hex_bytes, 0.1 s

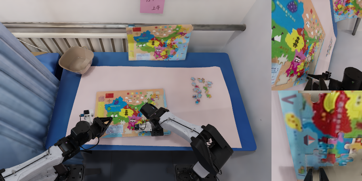R 95 887 197, 1 100 -1, -3 1 100, 12. L -148 780 227, 64 44 63, 32 -90 31, 11. Camera 904, -2 89 45, 100 2 0

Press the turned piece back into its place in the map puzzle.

80D7FD7DD800800800CC3800800800800800800E1E
